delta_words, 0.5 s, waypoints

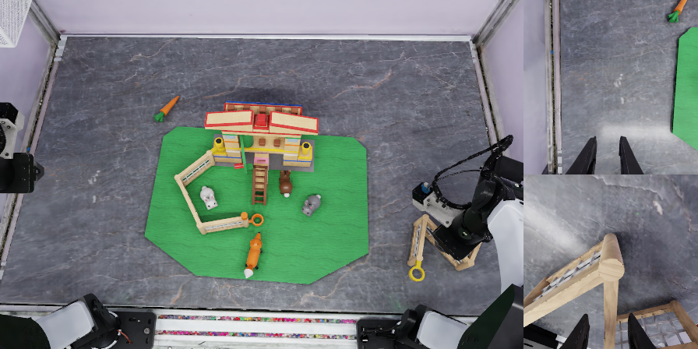R 362 811 180, 0 100 -1, 78 1 62, 35. L -436 666 281, 2 91 41, 100 -1 -2, 21. Camera 863, -2 93 38, 100 2 0

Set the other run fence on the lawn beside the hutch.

R up 1 away 2 tipaway 0 open 1 L right 0 tipaway 0 open 1
